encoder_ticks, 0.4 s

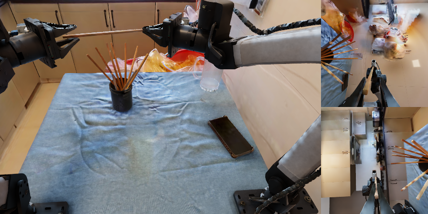R joints 31 88 59 27 -30 90, 365 6 310, 49 87 -4, -3 -2 -100, 5. L joints 0 58 38 18 45 -90, 324 193 316, 71 -70 -2, 3 0 100, 30. Camera -195 26 544, 73 -9 -68, -8 -100 4
2400,3053,2724,2352,1709,3072,5,2051,2706,2484,2256,2562,1019,30

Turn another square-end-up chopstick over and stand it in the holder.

2401,3051,2730,2329,1712,3040,0,2186,2663,2468,2222,2752,1028,56
